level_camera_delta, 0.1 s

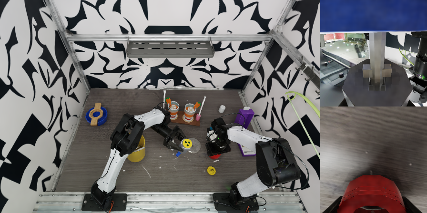R 309 864 388, 0 100 2, 97 0 22, 64. L 124 726 362, 78 6 -63, 63 -1 78, 48. Camera 883, 1 77 64, 100 -1 0

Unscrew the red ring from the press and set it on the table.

R502501496498501499488 L500500500500500500457
